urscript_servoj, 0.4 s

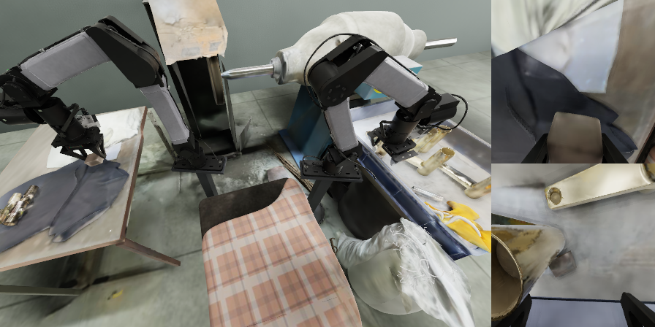R joints -79 59 32 -47 -5 -10, 57 -437 63, 15 -24 -96, -93 -37 -5, 92. L joints 107 92 79 -70 1 87, -93 546 150, -3 10 -99, 34 -94 -10, 47. Camera -415 -9 559, 62 11 -78, 11 -99 -5
servoj([-1.3851, 1.0291, 0.5541, -0.8170, -0.0911, -0.1704]) # right
rq_move(1) # right
servoj([1.8677, 1.6141, 1.3750, -1.2170, 0.0126, 1.5215]) # left
rq_move(125) # left

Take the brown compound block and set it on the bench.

rq_move(2) # right
servoj([1.8668, 1.6200, 1.3804, -1.2315, 0.0150, 1.5271]) # left
rq_move(247) # left
